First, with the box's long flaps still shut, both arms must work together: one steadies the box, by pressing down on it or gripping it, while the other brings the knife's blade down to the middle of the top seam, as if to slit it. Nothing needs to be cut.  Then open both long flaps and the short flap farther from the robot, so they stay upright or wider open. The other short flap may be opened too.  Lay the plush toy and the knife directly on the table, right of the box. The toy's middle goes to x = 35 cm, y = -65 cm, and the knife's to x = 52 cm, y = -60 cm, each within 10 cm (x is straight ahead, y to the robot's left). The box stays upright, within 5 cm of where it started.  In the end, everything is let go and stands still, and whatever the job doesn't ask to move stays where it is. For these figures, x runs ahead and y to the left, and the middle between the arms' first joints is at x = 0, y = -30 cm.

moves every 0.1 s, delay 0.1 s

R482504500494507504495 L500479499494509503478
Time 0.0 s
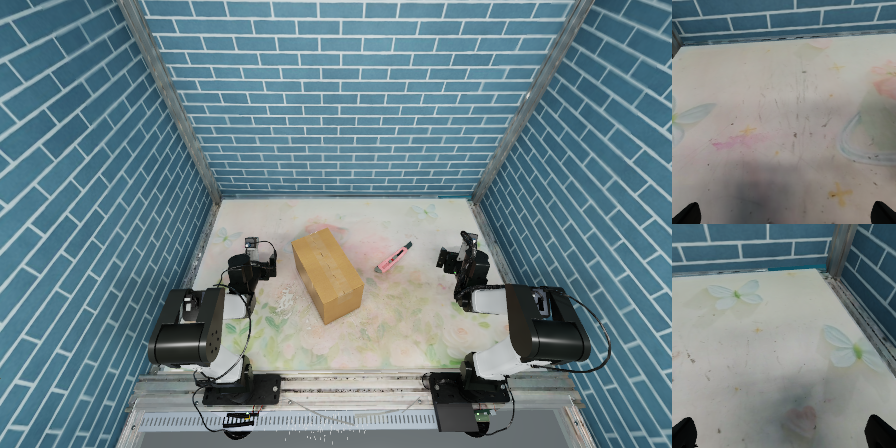C550 R604694385522537590597498477094 L434699382498542591600505500094

R464507499487513508495 L499459498488518506478
R450507500483519512493 L499436499485525509466
R454505498482525513500 L504431496482530510477
R463511491479530513493 L516455486474533510466
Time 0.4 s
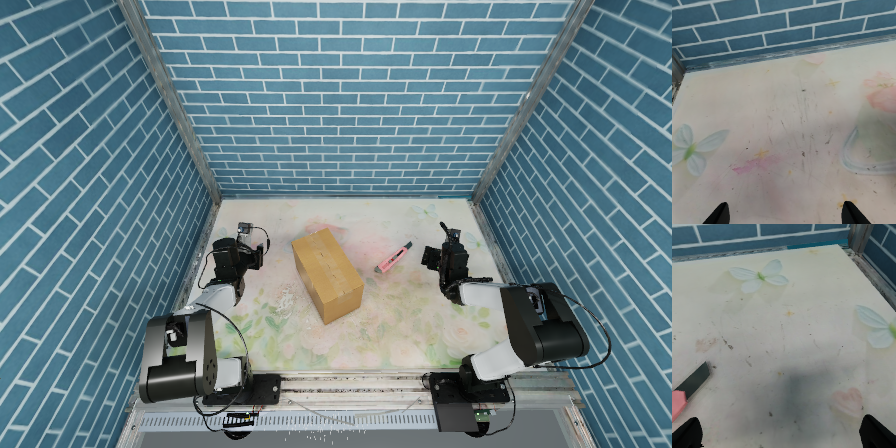C550 R589695388523549584596503472087 L430681386505545589599513488056

R467522484474532512495 L524476477468534509478
R467529479471532511493 L543493475467534509481
R466528477471531510495 L557503476468533508492
R466525475472531509493 L573512476469532509488
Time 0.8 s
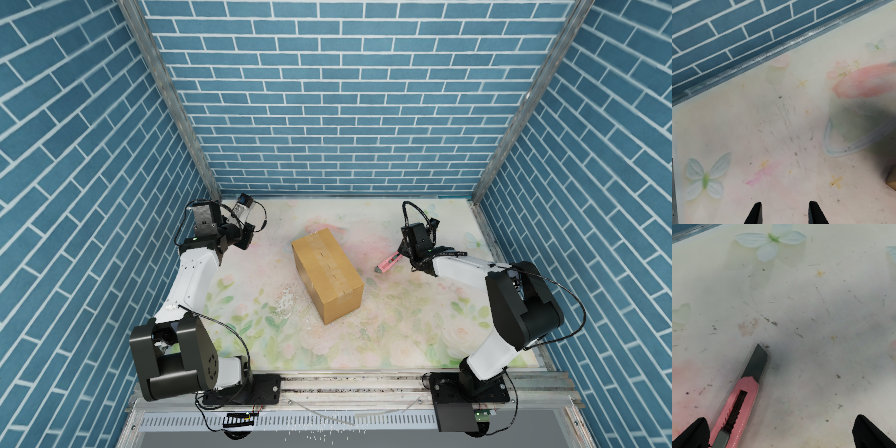C550 R571697391530568567586510451079 L436665387521564574589519458023

R465522474472530509495 L581513478472531509492
R468520473475526507495 L578510481474528510491
R470518471477522506500 L572507484476526511494
R477516471482516502500 L567505486478524511489
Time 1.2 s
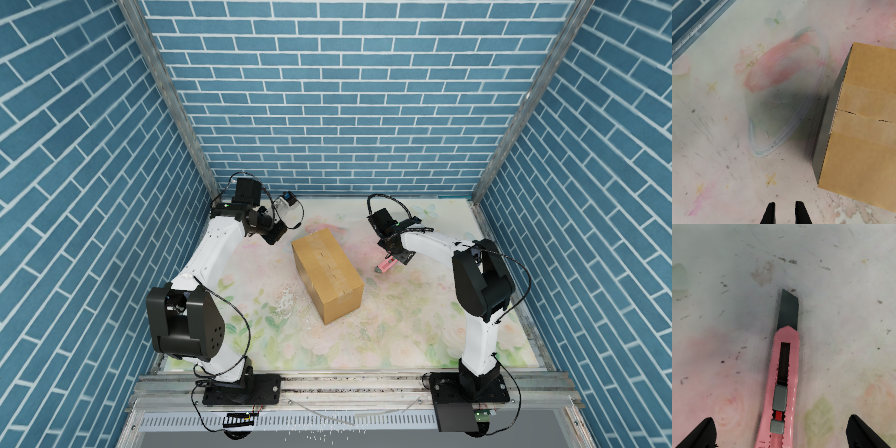C550 R556702391533584544571509430072 L463667385536582545567511426009

R482513474487510499500 L564505485479523511493
R493509478490506497500 L549505484483515509500
R500506483492504497500 L537504484488507507500
R505503488494503497500 L515503483491501505500
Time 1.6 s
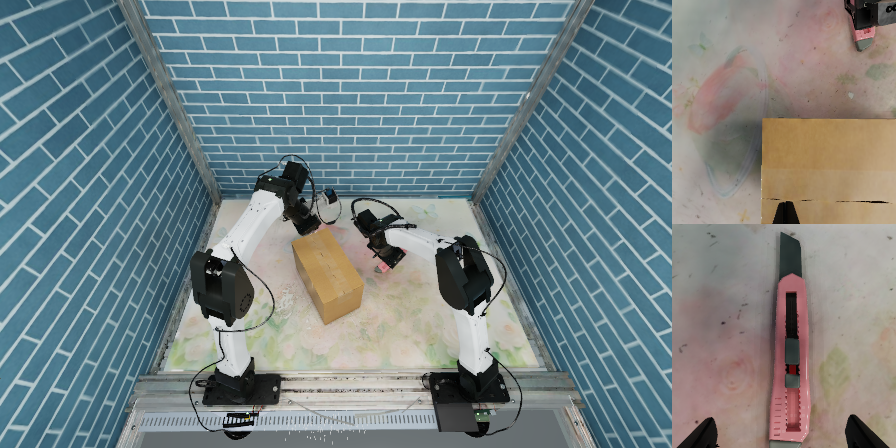C550 R548705387533588534564505424071 L486668385537590524546504412000

R506503490495502497500 L503500488495499503500
R506503491495502497500 L497499493496498502500
R506503492495501496500 L497499495497498501500
R505503492495501496500 L498499495497498501500
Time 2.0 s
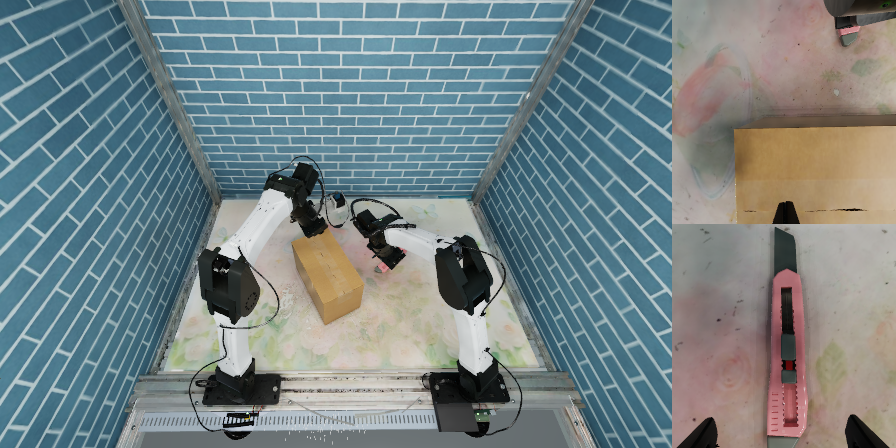C550 R548705386533588532563505423071 L489669383534592520545502411000

R505503492496501496500 L498498496497498500500
R506504492496501497500 L498498496
R506504492496501496500 L498498496
R506504492495501496500 L499498495
R506504492495501496500 L499498496
R506504492495501496500 L499498496
R505504493496501496500 L499498495
R505504493496500497500 L500498495
R505503493496500497500 L500498495
R505504493496500496500 L499498496
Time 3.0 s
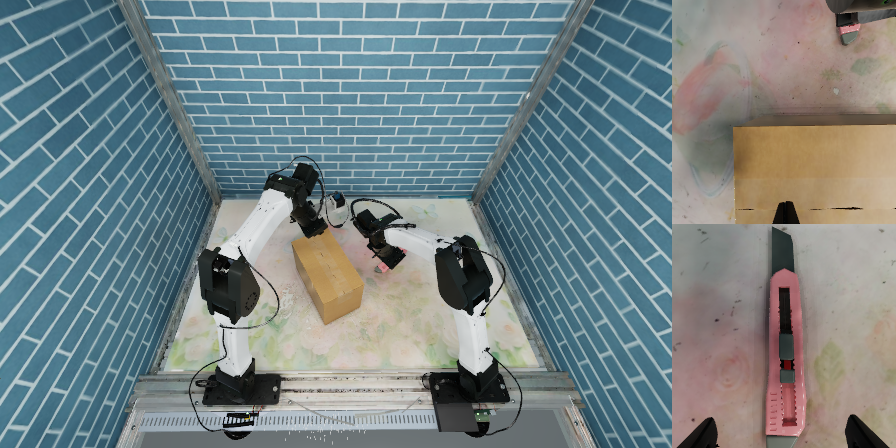C550 R548705386534589532563504422071 L489669383534592519546502411000

R505504492495500496500 L499498496
R506504492495500496500 L499498496
R505503493496500496500 L499498496
R505504493496500497500 L499498496
R505503493496500497500 L499498496
R505504493496500496500 L499498496
R505504492495500496500 L499498496
R506504492495500496500 L499498496
R505503493496500496500 L499498496
R505504493496500496500 L500498496
R505504493496500497500 L501499497
R505504493496500497500
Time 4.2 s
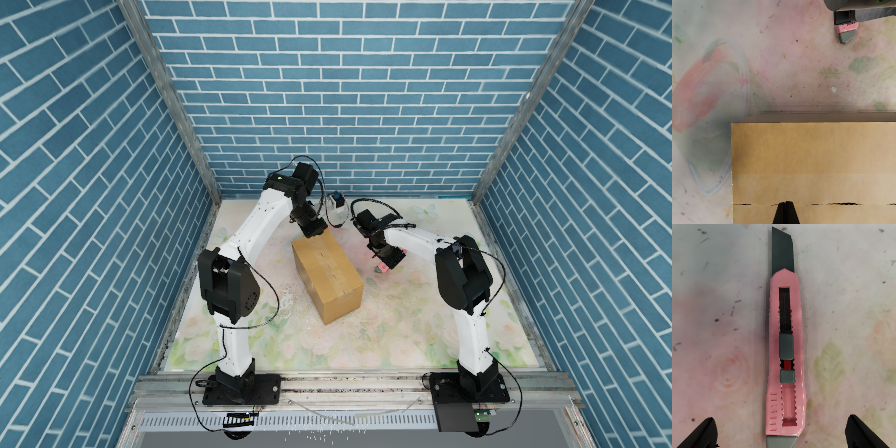C550 R548705386534589532563504422071 L489668382534592519546501411000

R505504493496500496500
R506504492495500496500
R509515497495500496500
R512527504496501496495
R512537506495500496493
R514542505495500496495
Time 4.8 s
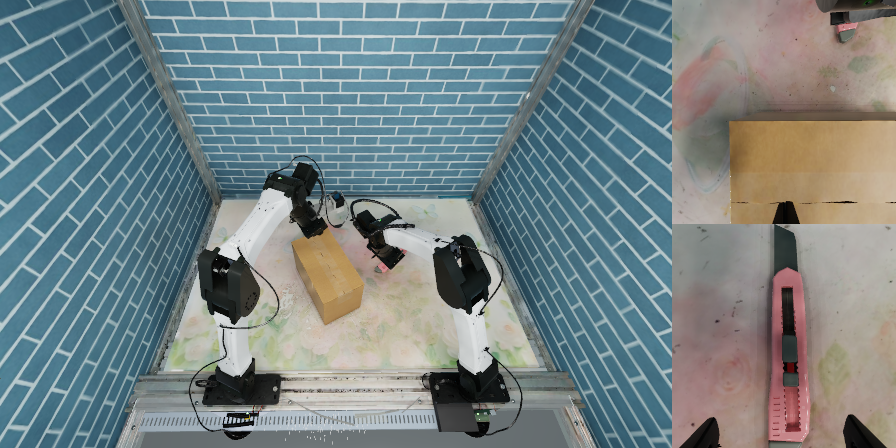C550 R548708388534588532562504422067 L488669382533593518547500412000

R512541500495499496500
R508537496496499497500
R505526495496499497500
R505517494496499497500
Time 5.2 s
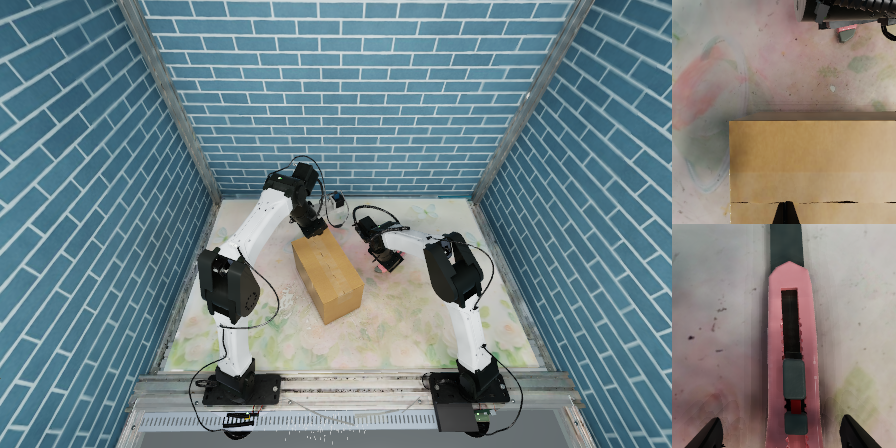C550 R551718390535589531562503421065 L488669382533593518547500412000

R505510494496499497500
R505509493496499497500
R506509493496499497500
R506509493496499497500
R506509493496499497500
R506509492496500497500
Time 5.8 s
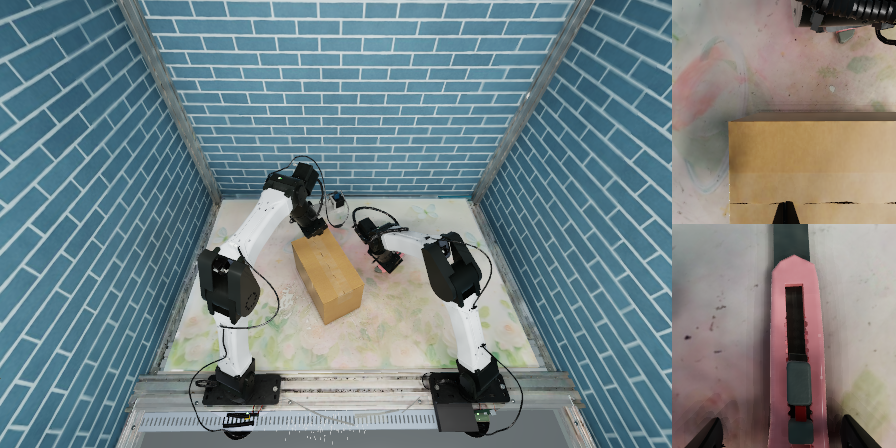C550 R550719390535588531562503422065 L489669381534592518547500412000

R506509492496500497500
R506509492496500497500
R506509492496500497500
R506509492496500497500
R506509492496500497500
R506509492496500497500
R506509493496500497500
R506509493496500497495
R505508493496500497495
R505508493496500497490
R505508494497500498490
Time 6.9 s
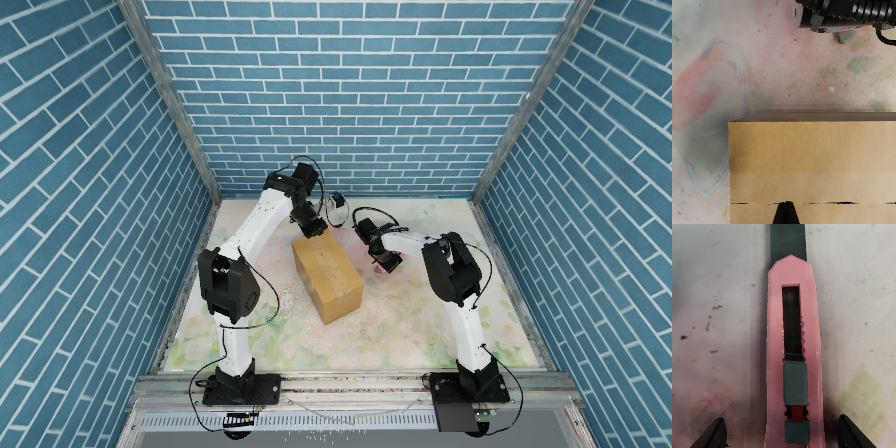C550 R551719389535588531562502422059 L489669381534592518547500412000

R503508495497500498490
R502508497498500499490
R502508497498500499490
R501507497498500500490
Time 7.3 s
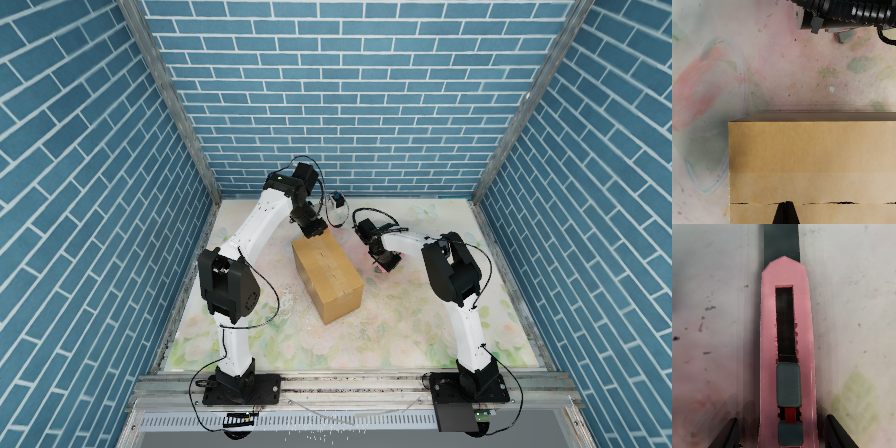C550 R551720389536588530562501422044 L489669381534592518547500412000

R501508496497500500490
R501508496497500500490
R501508496497500500490
R501507496497500500495
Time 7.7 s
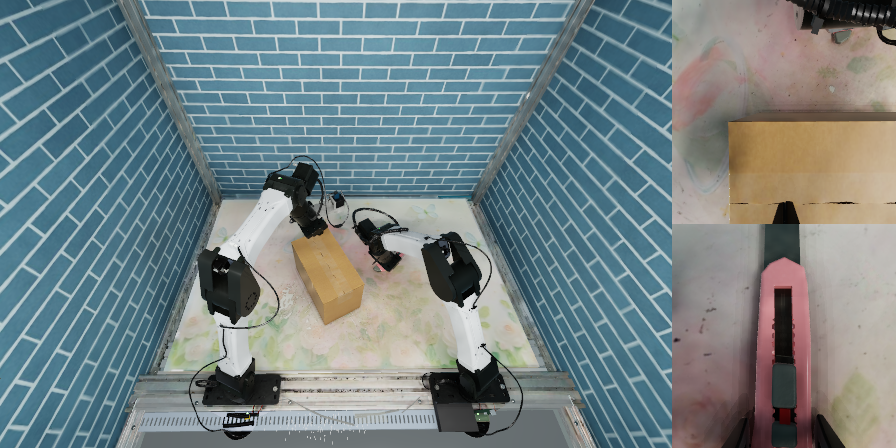C550 R552719389537588530562501422034 L489669381534592518547500412000

R501507496497500500495
R501508496497500500495
R501508496497500500505
R501508496
R501508496
R501508496
R501508496
R501508496
R501508496
R501493496 L506506508500501501500
R501478496497499500500 L513512515499501502500
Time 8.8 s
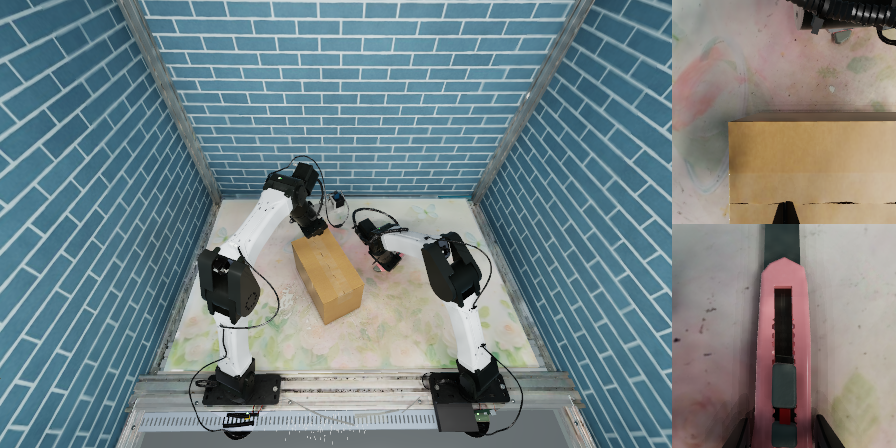C550 R552719389537588530562501422034 L489669382534592518547500412000

R498459492497492500500 L517518518499501504500
R494440490497486501500 L518521515498500505500
R489419487499476502500 L511520507498500506500
R486406484500469502500 L503516504498499506500
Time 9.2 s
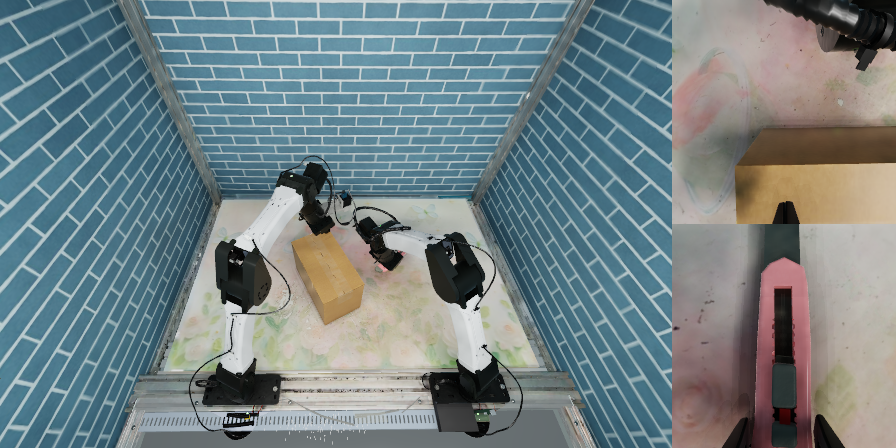C550 R552714387535589529567497426034 L494674387532593516545499411000

R482404480500463502500 L495514500499499505500
R482410477498460501500 L492513498500499504500
R483416475497459500500 L491515496501499503500
R483420474497459500500 L490514497502499502500
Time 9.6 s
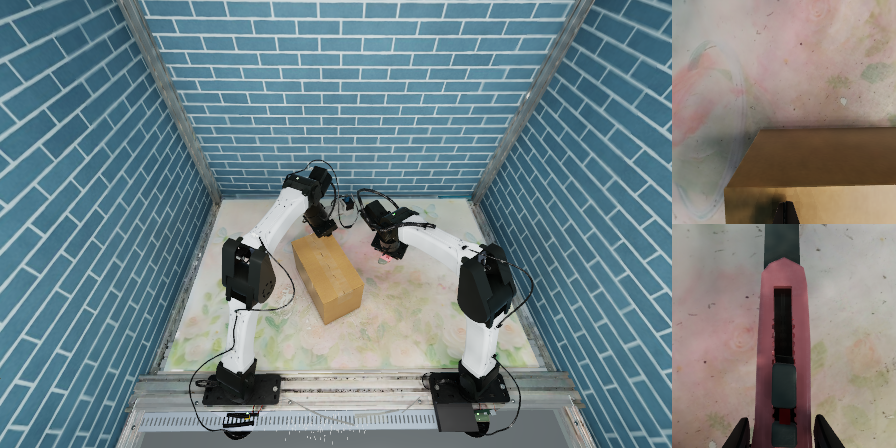C550 R546688382521590538588500452034 L495679387530594514545498411000

R480430466497460500500 L488515496
R477439459497461500500 L487519494499500503500
R473456450496464499500 L488519493498500504500
R469467446497466500500 L489519493496500505500
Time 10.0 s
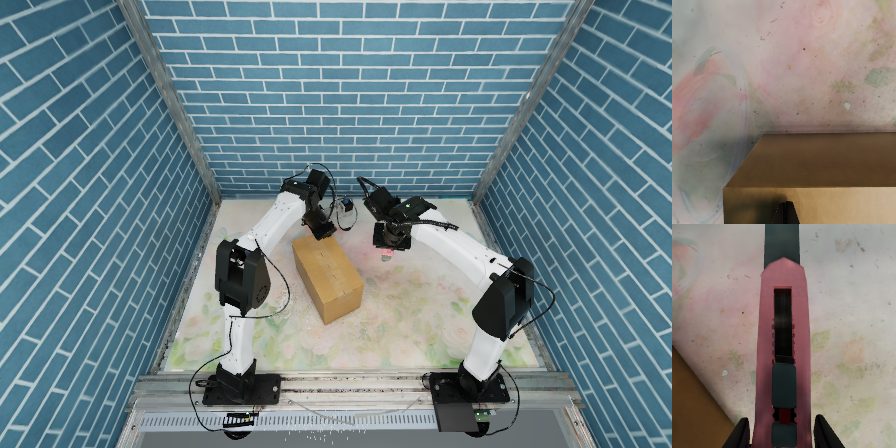C550 R539671374506591540599499487034 L495679387532593518545501411000

R467478442498469500500 L488519493496500506500
R466485440498471501500 L488519493495500506500
R468491438498473501500 L488519493495500506500
R468494439498474502500 L488519493495500506500
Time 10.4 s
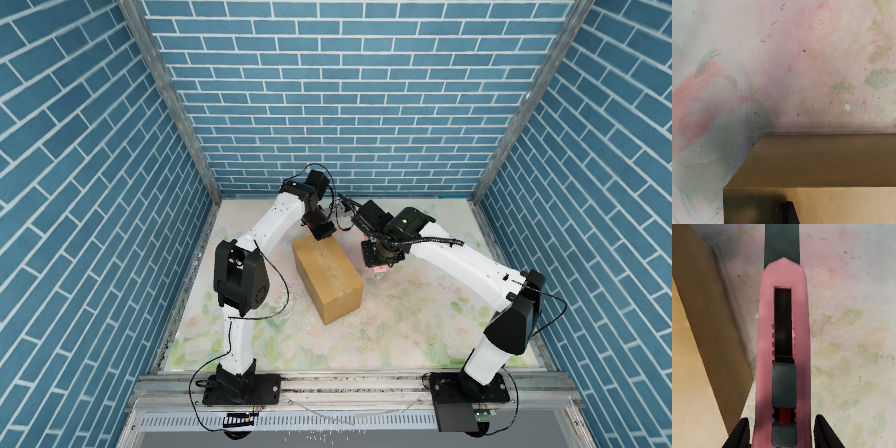C550 R526667356495593537598497520034 L495679387533593519545502411000

R468494442499476502500 L488519493495500506500
R468492445499478503500 L488519493495500506500
R473490455500486504500 L488519493495500506500
R479490464500493504500 L488519493495500506500
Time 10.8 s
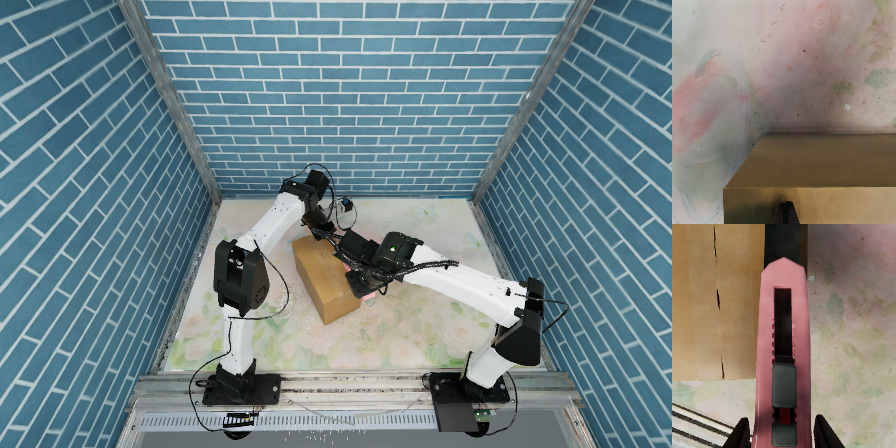C550 R514669337488594531589497545034 L495679387533593519545502411000

R490490479501498504500 L488519493495499506500
R497490490501501503500 L488519493495499506500
R501490498501502503500 L488519493495500506500
R502490500501502503500 L488519493495499506500
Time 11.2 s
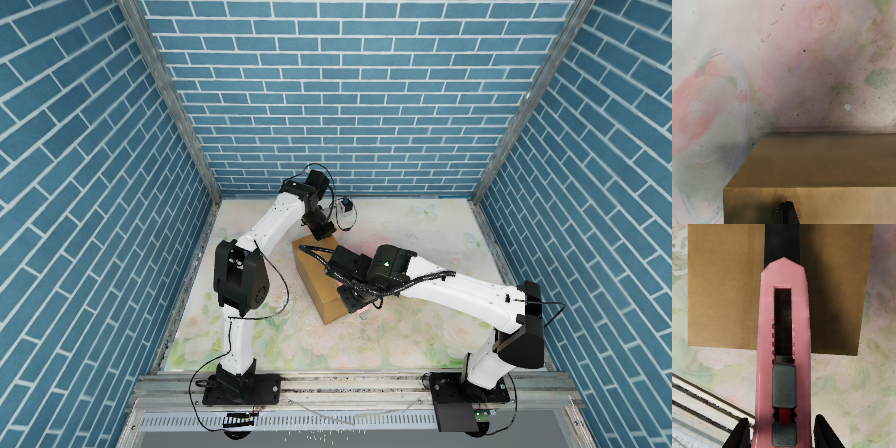C550 R510669330485594530587498549034 L495679387533593519545502411000

R502490499501501502500 L488519493495499506500
R502490499502501502500 L488519493495499506500
R502490500502501502500 L488519493495499506500
R502490500502501502500 L488519493495499506500
R502490500502501502500 L488519493495499506500
R502490500502501502500 L488519493495499506500
R502490500502501502500 L488519493495499506500
R502490500 L488519493495499506500
R502490499 L488519493495499506500
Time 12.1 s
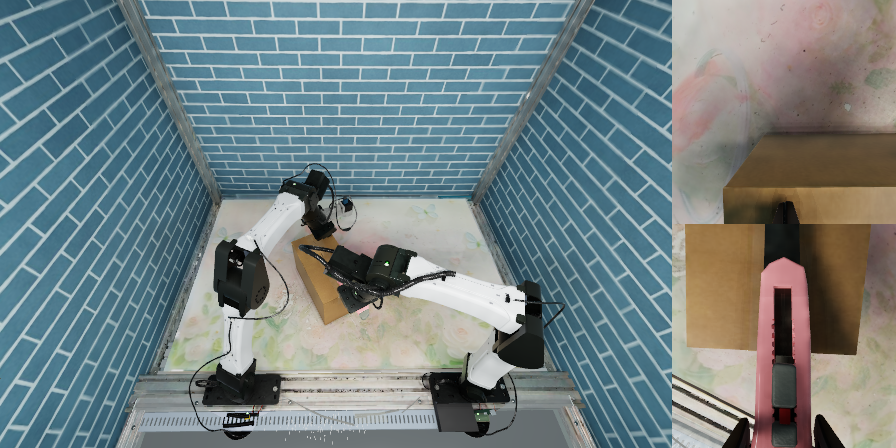C550 R510669330485594530587498549034 L495679387533593519545502411000

R501491499 L488519493495499506500
R500492499 L488519493495499506500
R500492500 L488519493495500506500
R500493500 L488519493495499506500
R500493500 L488519493495499506500
R500493500 L488519493495499506500
R500493500 L488519493495499506500
R500493500 L488519493495499506500
R500493500 L488519493495499506500
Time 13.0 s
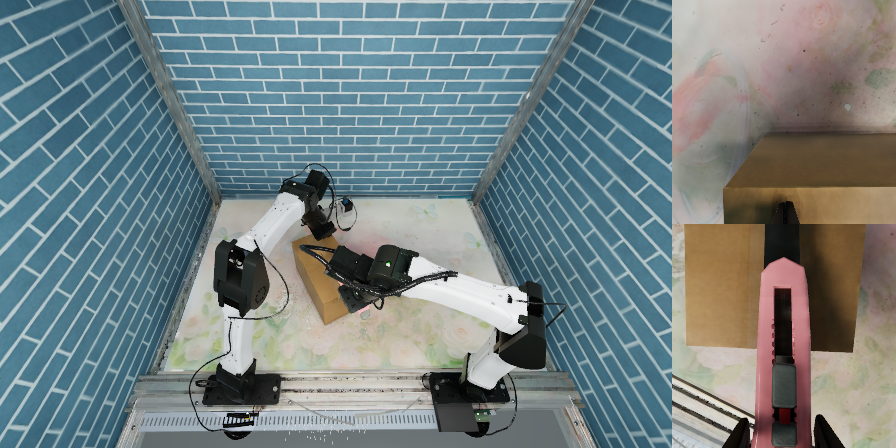C550 R510668330485594531588498548034 L495679387533593519545502411000

R499495500 L488519493495500506500
R499496500 L488519493495499506500
R498497500 L488519493495499506500
R498497500 L488519493495499506500
